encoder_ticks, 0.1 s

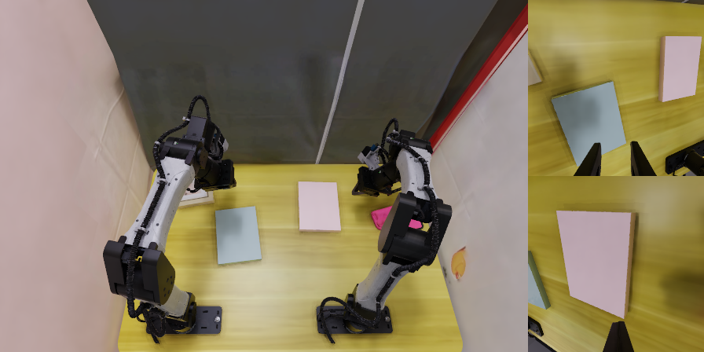R joints -18 107 87 -75 -27 -18, 337 -259 112, 6 45 -89, 0 -89 -45, 0. L joints -12 91 87 -70 19 -12, 317 108 199, 19 -38 -91, -7 -93 37, 24. Camera -108 13 966, 51 0 -86, 0 -100 0
1846,3270,3037,1199,1744,1843,0,1915,3079,3040,1247,2266,1906,24

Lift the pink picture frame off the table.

1835,3331,3014,1216,1686,1815,0,1881,3115,3023,1296,2324,1855,7
